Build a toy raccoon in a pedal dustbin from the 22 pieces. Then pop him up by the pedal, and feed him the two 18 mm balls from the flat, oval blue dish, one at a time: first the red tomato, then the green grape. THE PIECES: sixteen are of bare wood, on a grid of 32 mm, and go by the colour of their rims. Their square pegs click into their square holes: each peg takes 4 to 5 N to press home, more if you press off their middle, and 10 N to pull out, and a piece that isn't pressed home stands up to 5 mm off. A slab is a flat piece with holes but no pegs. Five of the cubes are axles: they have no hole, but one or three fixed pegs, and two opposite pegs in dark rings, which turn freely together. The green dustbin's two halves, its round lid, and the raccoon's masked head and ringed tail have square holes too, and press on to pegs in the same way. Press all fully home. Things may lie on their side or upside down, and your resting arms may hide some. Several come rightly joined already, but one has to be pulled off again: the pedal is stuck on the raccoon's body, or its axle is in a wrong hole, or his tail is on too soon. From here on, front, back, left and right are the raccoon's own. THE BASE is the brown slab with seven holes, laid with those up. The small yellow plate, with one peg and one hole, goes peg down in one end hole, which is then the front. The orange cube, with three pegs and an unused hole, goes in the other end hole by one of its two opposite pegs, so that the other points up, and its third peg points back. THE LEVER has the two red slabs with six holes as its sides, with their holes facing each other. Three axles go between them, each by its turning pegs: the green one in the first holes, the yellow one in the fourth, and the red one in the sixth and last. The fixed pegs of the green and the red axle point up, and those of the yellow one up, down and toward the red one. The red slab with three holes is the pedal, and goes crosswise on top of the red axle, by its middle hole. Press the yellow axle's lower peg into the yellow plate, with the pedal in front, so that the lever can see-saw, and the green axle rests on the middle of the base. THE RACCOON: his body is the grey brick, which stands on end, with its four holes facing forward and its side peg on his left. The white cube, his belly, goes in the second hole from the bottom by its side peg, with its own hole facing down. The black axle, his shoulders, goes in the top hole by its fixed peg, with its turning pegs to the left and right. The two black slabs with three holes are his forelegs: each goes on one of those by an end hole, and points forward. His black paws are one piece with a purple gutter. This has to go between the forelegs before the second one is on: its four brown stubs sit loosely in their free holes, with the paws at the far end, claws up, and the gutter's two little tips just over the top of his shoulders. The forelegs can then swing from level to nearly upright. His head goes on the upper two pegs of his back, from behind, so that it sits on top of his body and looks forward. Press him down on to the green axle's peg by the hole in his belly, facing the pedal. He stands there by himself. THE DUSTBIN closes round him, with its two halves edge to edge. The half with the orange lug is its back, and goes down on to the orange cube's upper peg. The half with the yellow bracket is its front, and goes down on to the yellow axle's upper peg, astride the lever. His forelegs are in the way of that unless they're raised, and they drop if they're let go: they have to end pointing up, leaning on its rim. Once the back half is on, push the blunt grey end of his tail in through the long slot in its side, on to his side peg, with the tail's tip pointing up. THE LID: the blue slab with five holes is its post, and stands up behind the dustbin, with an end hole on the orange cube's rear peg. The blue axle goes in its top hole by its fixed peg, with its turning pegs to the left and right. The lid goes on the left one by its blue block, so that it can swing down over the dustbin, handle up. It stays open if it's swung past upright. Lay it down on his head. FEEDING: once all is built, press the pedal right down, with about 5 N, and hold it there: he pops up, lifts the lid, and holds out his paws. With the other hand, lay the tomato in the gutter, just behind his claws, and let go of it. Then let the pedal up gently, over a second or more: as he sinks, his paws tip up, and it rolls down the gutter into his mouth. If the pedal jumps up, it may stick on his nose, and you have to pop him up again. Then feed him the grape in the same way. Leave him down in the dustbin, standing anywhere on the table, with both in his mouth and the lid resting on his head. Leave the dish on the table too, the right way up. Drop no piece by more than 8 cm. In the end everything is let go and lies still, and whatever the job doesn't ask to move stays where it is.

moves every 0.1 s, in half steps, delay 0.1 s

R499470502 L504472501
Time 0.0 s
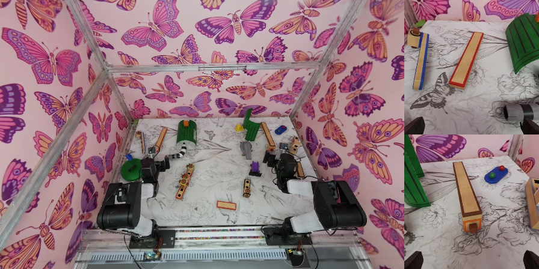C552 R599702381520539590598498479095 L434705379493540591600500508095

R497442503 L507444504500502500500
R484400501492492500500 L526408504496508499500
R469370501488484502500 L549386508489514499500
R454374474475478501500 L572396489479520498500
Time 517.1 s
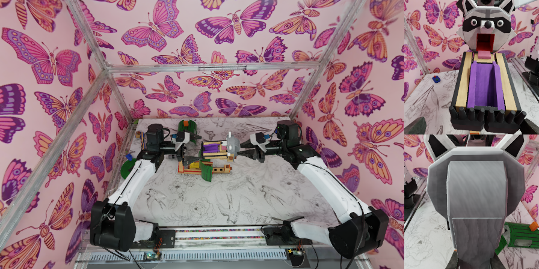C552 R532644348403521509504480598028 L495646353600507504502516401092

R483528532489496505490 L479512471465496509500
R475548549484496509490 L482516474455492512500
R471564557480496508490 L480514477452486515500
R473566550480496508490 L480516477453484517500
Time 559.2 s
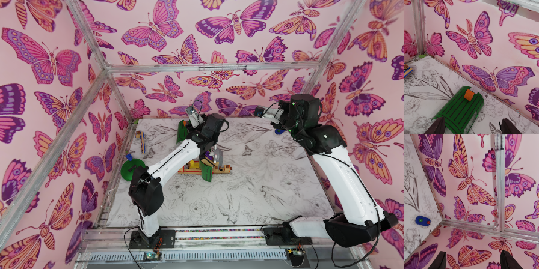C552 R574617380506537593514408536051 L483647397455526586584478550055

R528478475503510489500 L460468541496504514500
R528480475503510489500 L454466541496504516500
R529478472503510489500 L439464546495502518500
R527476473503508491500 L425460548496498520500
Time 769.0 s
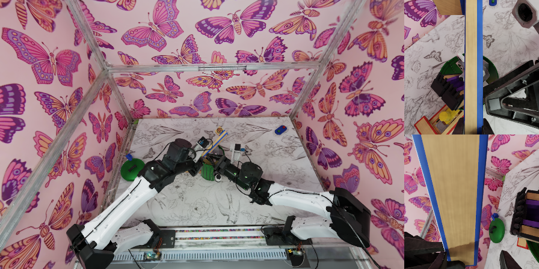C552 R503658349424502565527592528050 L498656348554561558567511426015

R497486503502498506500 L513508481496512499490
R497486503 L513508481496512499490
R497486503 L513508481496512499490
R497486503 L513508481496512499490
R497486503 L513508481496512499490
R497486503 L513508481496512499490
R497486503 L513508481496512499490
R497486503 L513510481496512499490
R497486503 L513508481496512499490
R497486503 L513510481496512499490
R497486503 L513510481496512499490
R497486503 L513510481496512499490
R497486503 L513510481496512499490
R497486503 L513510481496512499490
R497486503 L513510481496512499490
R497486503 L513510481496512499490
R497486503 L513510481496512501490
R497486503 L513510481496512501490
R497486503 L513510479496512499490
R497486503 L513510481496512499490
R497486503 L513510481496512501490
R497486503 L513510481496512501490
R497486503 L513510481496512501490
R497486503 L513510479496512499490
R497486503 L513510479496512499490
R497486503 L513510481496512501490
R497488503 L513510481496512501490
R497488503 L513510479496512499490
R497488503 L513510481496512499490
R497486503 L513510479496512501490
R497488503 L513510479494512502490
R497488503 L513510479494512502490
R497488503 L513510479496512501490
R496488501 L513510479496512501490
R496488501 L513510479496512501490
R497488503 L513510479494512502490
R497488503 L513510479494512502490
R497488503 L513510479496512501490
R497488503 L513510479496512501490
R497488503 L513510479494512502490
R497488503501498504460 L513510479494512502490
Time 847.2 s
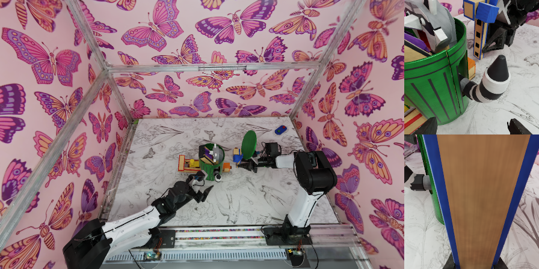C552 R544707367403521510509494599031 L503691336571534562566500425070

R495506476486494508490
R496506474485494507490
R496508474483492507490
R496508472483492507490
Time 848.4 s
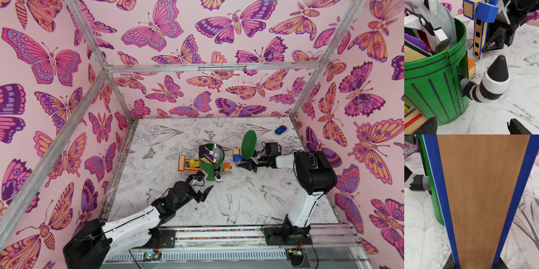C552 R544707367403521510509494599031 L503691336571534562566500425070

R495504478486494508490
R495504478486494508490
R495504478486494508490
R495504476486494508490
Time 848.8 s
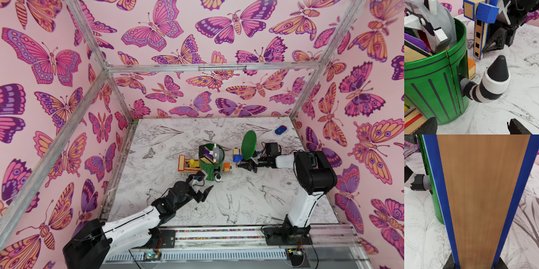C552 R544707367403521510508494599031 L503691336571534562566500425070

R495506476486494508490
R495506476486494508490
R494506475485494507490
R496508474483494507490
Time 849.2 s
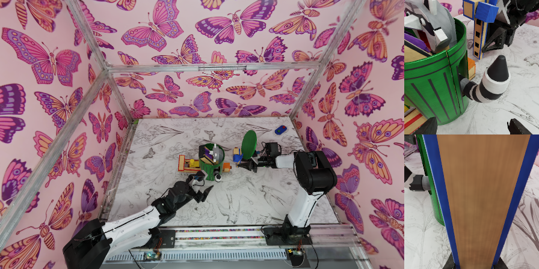C552 R544706368403521510509494599031 L503691336571534562566500425070

R496508474483492507490
R496508474483492507490
R496508474485494507490
R495504476486494508490
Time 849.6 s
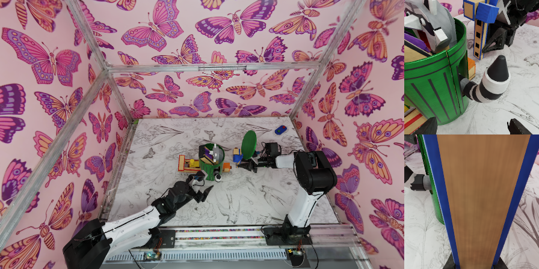C552 R544707367403521509508494599031 L503691336571534562566500425070

R495504478486494508490
R495506476486494508490
R495506476485494507490
R495506476485494507490
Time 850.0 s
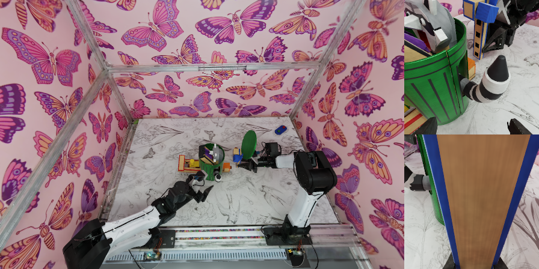C552 R544706367403521510509494599031 L503691336571534562566500425070

R496506474485494507490
R496506474485494507490
R496506474485494507490
R496506474485494507490
R494508468482492510490
R493510464478490511490
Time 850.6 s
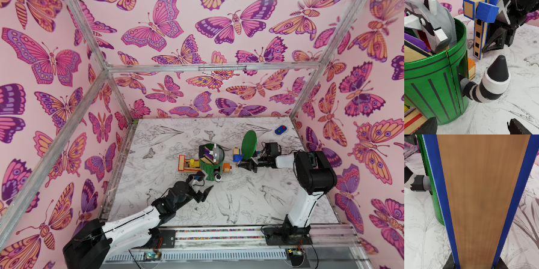C552 R544706367403521510509494599031 L503691336571534562566500425070

R494510466480490510490
R496510474483492507490
R497506482489494505490
R496502489493496504490
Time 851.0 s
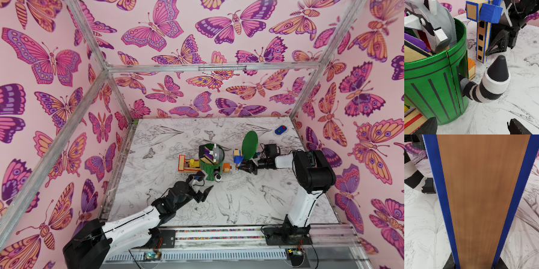C552 R543707364402518505505502600031 L503691336571534562566500425070

R498500492493498504490
R498500492495498504490
R498500492495498504490
R498500492495498504490
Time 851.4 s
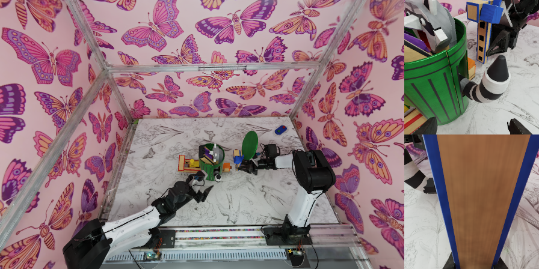C552 R543707363402518505505502600031 L503691336571534562566500425070

R498500492495498504490
R498500492495498504490
R498500492495498504490
R498500492495498504490
R498500492495498504490
R497500490495498504490
R497500490495498504490
R497502490495498504490
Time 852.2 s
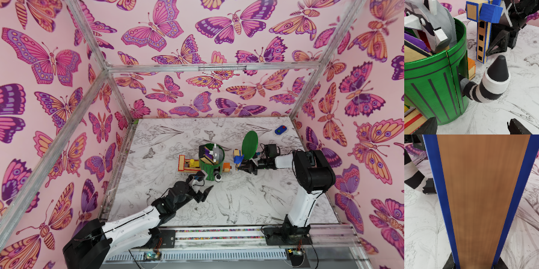C552 R543707364402518505505502600031 L503691336571534562566500425070

R499502490495498504490
R499502490495496504490
R499502490495496504490
R499502490494498502490
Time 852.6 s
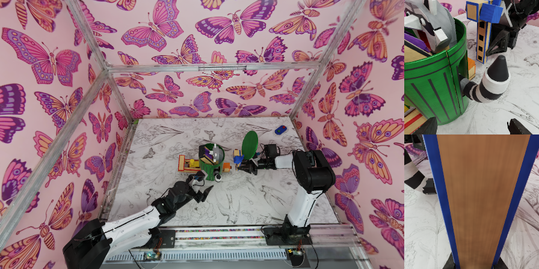C552 R543707363402518505505502600031 L503691336571534562566500425070

R498500494495498504490
R498500494495498504490
R498500494495498504490
R498500494495498504490
R498500494495498504490
R498500494495498504490
R494506495494494502490
R491512497496492499490
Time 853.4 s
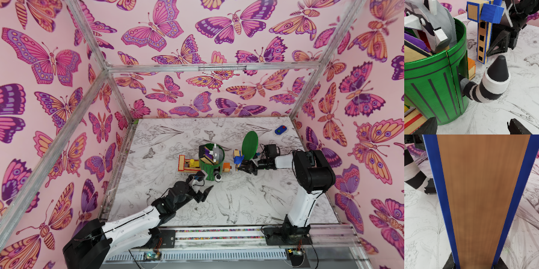C552 R543707363402517504504503600031 L503691336571534562566500425070

R491512499498492499490
R493512496499492498490
R493514496499492498490
R493514498499492498490
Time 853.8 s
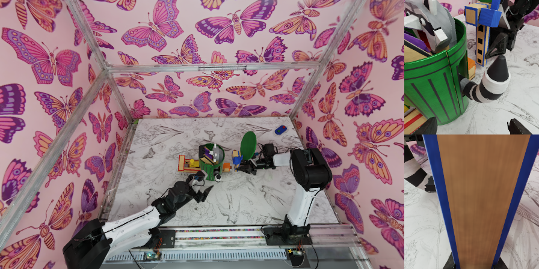C552 R542709363402518500501503600031 L503691336571534562566500425070

R489510497498496499490
R487506498496500499490
R491504497
R496504499
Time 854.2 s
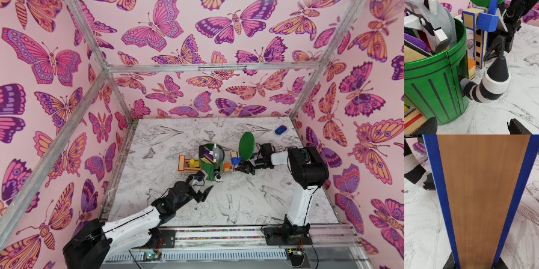C552 R540711363402518498499504600031 L503691336571534562566500425070

hold
hold
hold
hold
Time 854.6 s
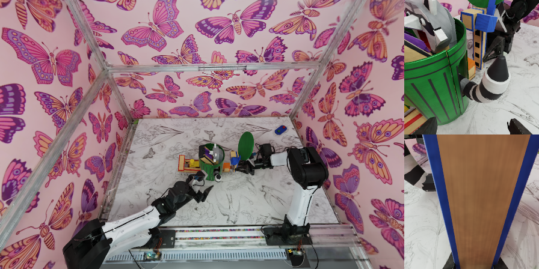C552 R540711363402517498499504600031 L503691336571534562566500425070

hold
hold
R501500504504502499490
R501498510508502500490
R501496510508502500490
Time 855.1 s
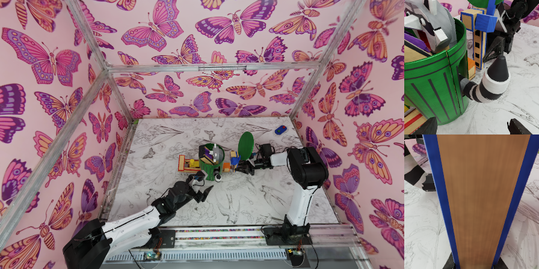C552 R540711363402517498499505600031 L503691336571534562566500425070

R501496510508502500490
R502496506
R501498504
R501498504
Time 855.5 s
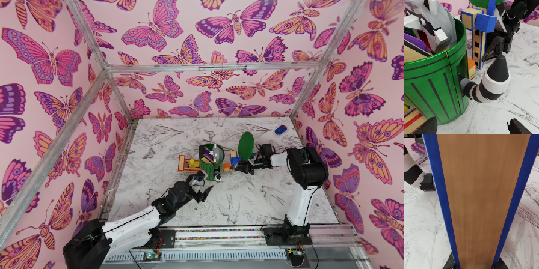C552 R540711364401517499499502600031 L503691336571534562566500425070

R501496504
R501498504
R501498504
R501498504
R501498504
R501498504
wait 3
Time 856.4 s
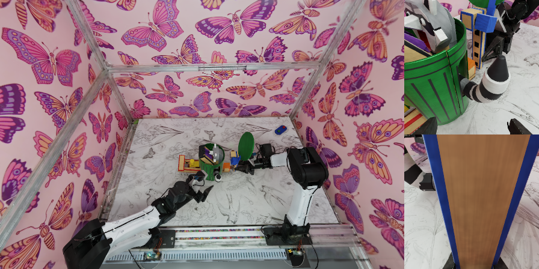C552 R540711364401517499500502600031 L503691336571534562566500425070

hold
hold
hold
R500496500
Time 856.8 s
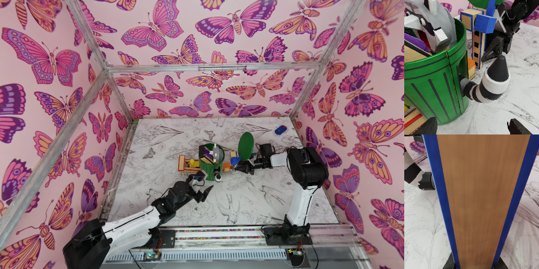C552 R540711364402518500500502600031 L503691336571534562566500425070

R500496500
R500496500
R502496499
R502496499
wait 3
R497498497
R493498498500498500490
R491498497
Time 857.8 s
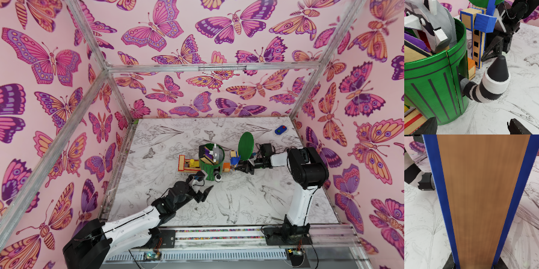C552 R540711364402518500500501600031 L503691336571534562566500425070

R489498497500496500490
R486498496
R484498495502494499490
R482498497
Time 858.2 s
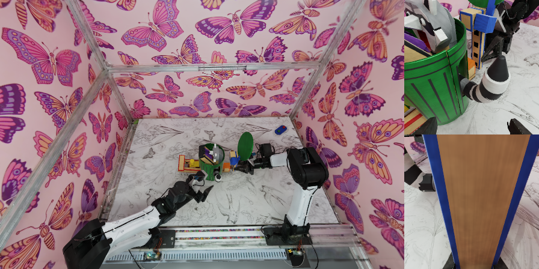C552 R539710364402518499499501600031 L503691336571534562566500425070

R483498499
R485498500
R487498500
R487498500504496499490
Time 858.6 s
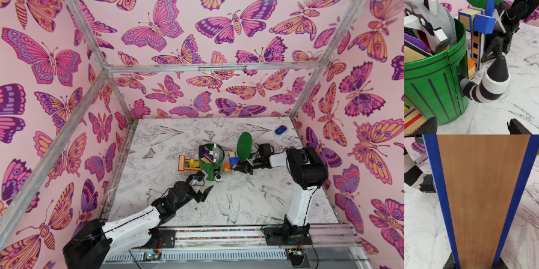C552 R538710364402518498499502600031 L503691336571534562566500425070

R487498500506496500490
R487498500506496500490
R487498500504496499490
R487498500504496499490
R487498500504496501490
R487498500504496501490
R487498500504496501490
R487498500504496501490
R487498500504496501490
R487498500504496501490
R489498499504496499490
R489498499504496499490
R489498499
R491498499
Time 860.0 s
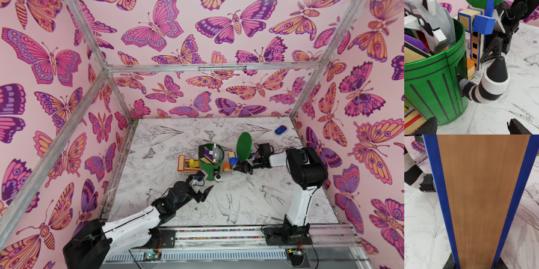C552 R538710364402518498498501600031 L503691336571534562566500425070

R491498499
R491498499
R498498499
R504498501
R507498502
R507500504501500502490
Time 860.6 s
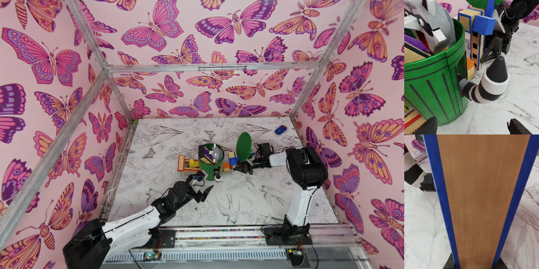C552 R538710364402519498498500600031 L503691336571534562566500425070

R507504504499504502490
R507506504
R509506501
R509504501
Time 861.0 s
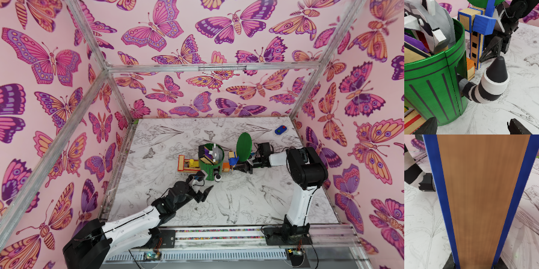C552 R538710364402519498498498600031 L503691336571534562566500425070

R508506500
R508506500
R508506498
R508506498
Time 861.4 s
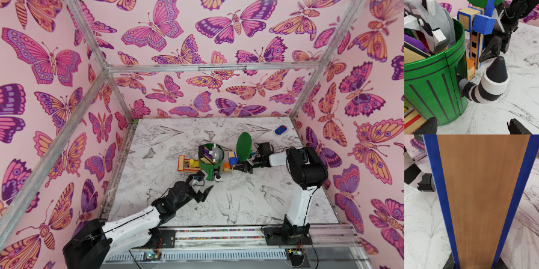C552 R538710365402518499498497600031 L503691336571534562566500425070

R508506498
R508506498
R508506498
R508506498
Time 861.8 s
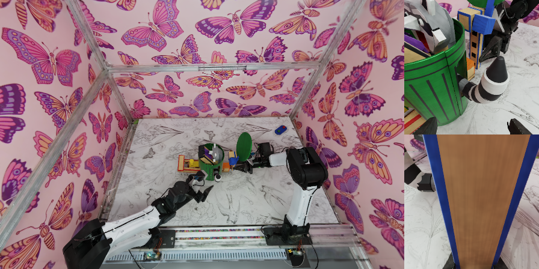C552 R538710365402518499498497600031 L503691336571534562566500425070

R508504498
R508504498
R508504498
R506504498
R506504498
R506504498
R508504498
R508504498
R506504498
R505504496
R506504498
R508504498
R508504498
R508504498
R506504498
R506504498
R502506493489500499490
R499508490485500498490
R500508492485500498490
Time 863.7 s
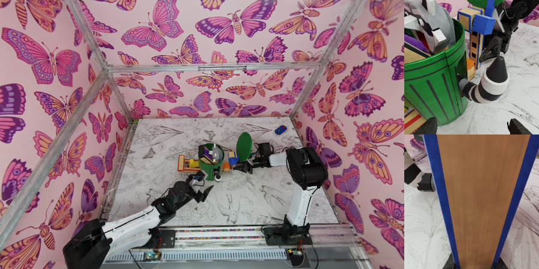C552 R538710365402518499498498600031 L503691336571534562566500425070

R500508494489500499490
R498506494491500499490
R496506495491498499490
R494506494491498499490
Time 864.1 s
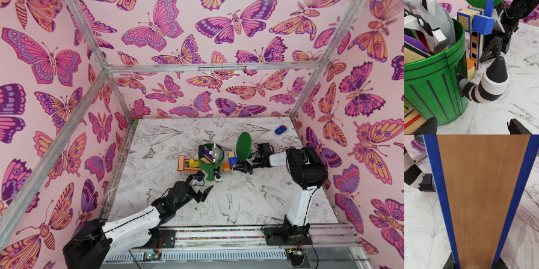C552 R538710364402519498498500600031 L503691336571534562566500425070

R492506494493498498490
R492506494494498500490
R492506494494498500490
R492506494
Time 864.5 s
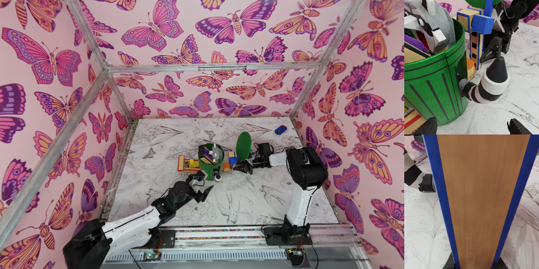C552 R538710364402519498498501600031 L503691336571534562566500425070

R492506494
R492506494
R492506494
R492506494
R492506494
R492506494
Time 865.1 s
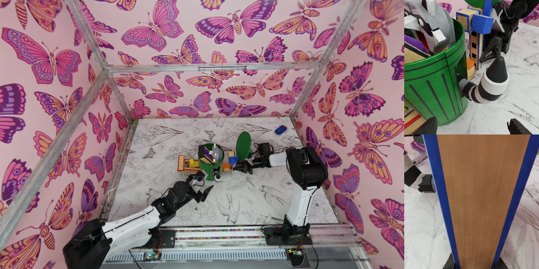C552 R537710364402519498498502600031 L503691336571534562566500425070

R494504495
R496506495
R496506495
R497506497
R496506495 L505506494492502507460
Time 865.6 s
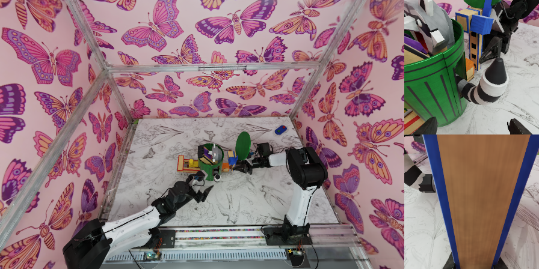C552 R537710364402519498498502600031 L503691336571534562566500425070

R497506497 L510514486485506513460
R497504497 L515520474475512520460
R496504495 L512528465466514527469
R497504497 L506538452458516534478
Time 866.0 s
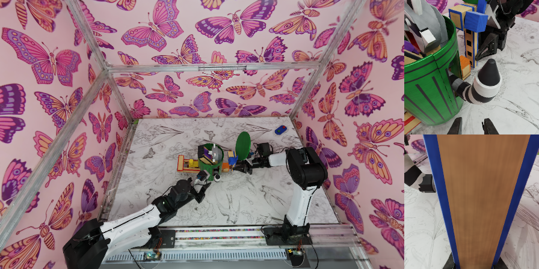C552 R537710364402519498498502600031 L505690334571540558563499423012

R496506495 L496546440453516539500
R497506497 L485550431450516542500
R497506497 L475550424446514544500
R496504495 L463542421447512545500
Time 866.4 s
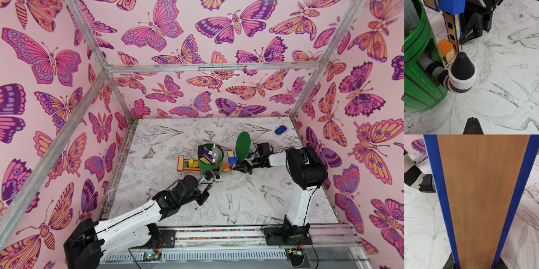C552 R537710364402519498498502600031 L507691328568558544557494418000

R497506497 L455534420447508545500
R496506495 L444512446448496541500
R496506495 L436498474449482539500
R496504495 L435482512454468529500
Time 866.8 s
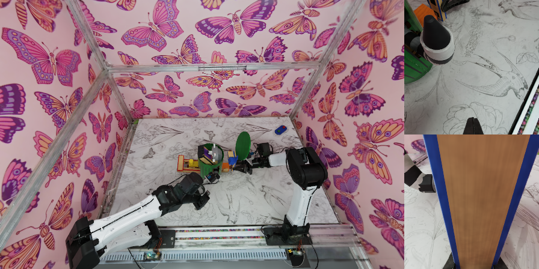C552 R537710364402519498498502600031 L504690320558576528556487418000

R497506497 L433474539461458522500
R497506497 L432470552465452517500
R496506495 L433468556467452514500
R496506495 L434470551470454511500
